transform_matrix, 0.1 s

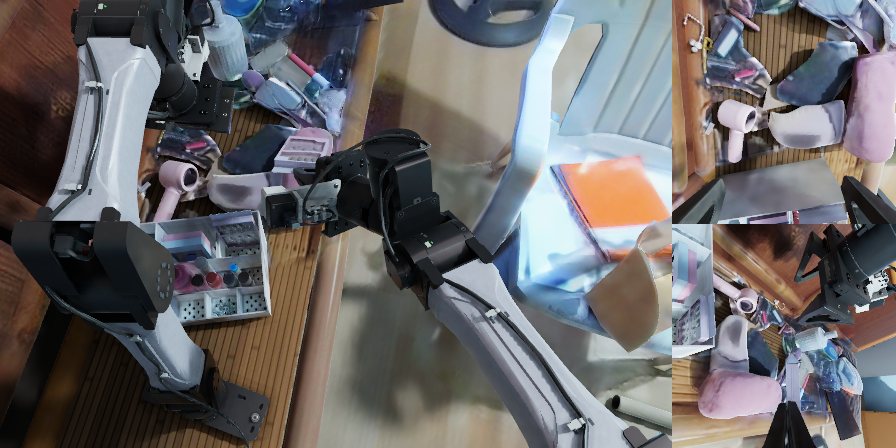R 314 165 259, 31 85 -43, 62 16 76, 2. L 364 358 220, 21 6 -97, 26 -97 -1, 87. Camera 41 21 803, 37 13 -92, 33 -94 0
right matrix: -0.719 0.625 0.305 0.314 0.500 0.159 0.851 0.165 0.483 0.764 -0.427 0.259; gripper: 0.002
left matrix: 0.942 0.261 0.213 0.364 0.253 -0.965 0.065 0.358 0.222 -0.007 -0.975 0.220; gripper: 0.087

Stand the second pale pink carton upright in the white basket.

right matrix: -0.665 0.732 0.148 0.288 0.460 0.247 0.853 0.173 0.588 0.635 -0.501 0.273; gripper: 0.000
left matrix: 0.936 0.220 0.275 0.373 0.212 -0.975 0.060 0.403 0.282 0.002 -0.959 0.220; gripper: 0.088
